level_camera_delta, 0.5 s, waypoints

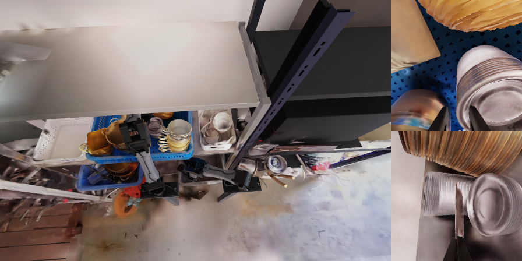R -48 1354 461, 4 31 95, 24 92 -31, 2. L -297 885 518, 0 100 -1, 96 0 -28, 26. Camera 1003, 0 89 46, 100 0 0

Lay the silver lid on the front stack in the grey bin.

R509512505496507493498 L500500500500500500501
